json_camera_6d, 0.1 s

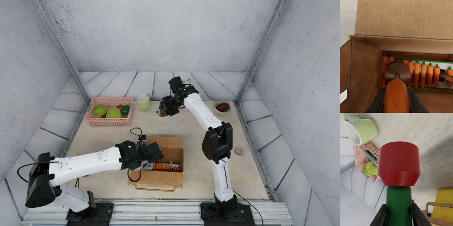R -43 -11 879, -58 33 74, 44 90 -6, 34. L -124 228 755, -1 27 96, 100 0 1, 29. Camera 875, 1 -66 -75
{"right": {"position": [-0.043, -0.011, 0.879], "rotation": [0.685, -0.290, 0.668, 0.438, 0.897, -0.060], "gripper": 0.034}, "left": {"position": [-0.124, 0.228, 0.755], "rotation": [0.000, -0.964, 0.266, 1.000, 0.001, 0.007], "gripper": 0.029}}

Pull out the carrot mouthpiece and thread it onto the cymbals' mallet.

{"right": {"position": [-0.044, -0.011, 0.879], "rotation": [0.684, -0.290, 0.669, 0.437, 0.897, -0.059], "gripper": 0.029}, "left": {"position": [-0.122, 0.228, 0.756], "rotation": [-0.008, -0.965, 0.263, 1.000, -0.007, 0.005], "gripper": 0.024}}
